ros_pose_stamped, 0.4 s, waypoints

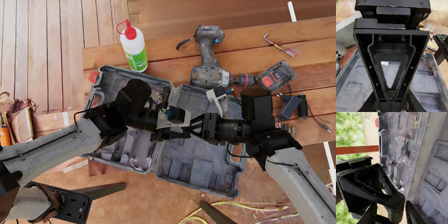R 285 -32 143, -6 88 -47, 4 -47 -88, 42. L 282 -27 140, 6 -92 -39, -100 -7 2, 38. Camera 157 -1 769, 25 5 -97, 22 -98 0
right_pose: {position: {x: 0.2849, y: -0.0325, z: 0.1428}, orientation: {x: -0.856, y: -0.031, z: 0.015, w: 0.516}}
right_gripper: {position: 0.0419}
left_pose: {position: {x: 0.2822, y: -0.0269, z: 0.1400}, orientation: {x: 0.613, y: -0.564, z: 0.400, w: 0.381}}
left_gripper: {position: 0.0377}

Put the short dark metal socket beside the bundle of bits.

right_pose: {position: {x: 0.2838, y: -0.0333, z: 0.1378}, orientation: {x: -0.859, y: -0.028, z: 0.021, w: 0.510}}
right_gripper: {position: 0.0418}
left_pose: {position: {x: 0.2822, y: -0.0271, z: 0.1402}, orientation: {x: 0.614, y: -0.564, z: 0.400, w: 0.381}}
left_gripper: {position: 0.0223}
